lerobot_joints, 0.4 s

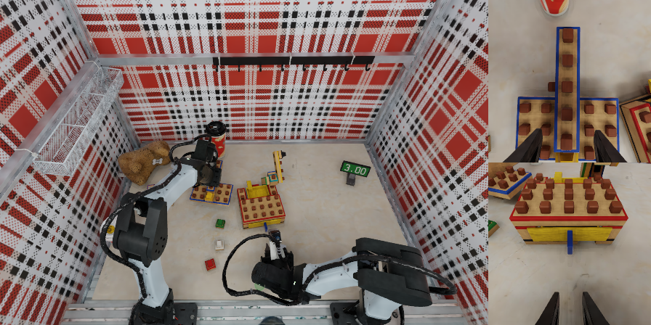R joints 76 98 33 8 53 50, 204 -34 53, 85 13 -50, 16 -99 1, 23. L joints -16 107 81 -34 -3 -5, 448 184 120, 49 -9 -87, -18 -98 0, 49. Camera -122 57 899, 64 0 -77, -1 -100 -1
{"right_j1.pos": 76.0, "right_j2.pos": 97.8, "right_j3.pos": 32.9, "right_j4.pos": 8.3, "right_j5.pos": 53.0, "right_j6.pos": 49.8, "right_grip.pos": 25, "left_j1.pos": -15.9, "left_j2.pos": 106.8, "left_j3.pos": 80.8, "left_j4.pos": -34.2, "left_j5.pos": -3.1, "left_j6.pos": -4.9, "left_grip.pos": 53}

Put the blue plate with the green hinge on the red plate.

{"right_j1.pos": 76.0, "right_j2.pos": 97.8, "right_j3.pos": 32.9, "right_j4.pos": 8.3, "right_j5.pos": 53.0, "right_j6.pos": 49.8, "right_grip.pos": 26, "left_j1.pos": -15.7, "left_j2.pos": 108.3, "left_j3.pos": 77.3, "left_j4.pos": -29.3, "left_j5.pos": -3.2, "left_j6.pos": -5.1, "left_grip.pos": 54}
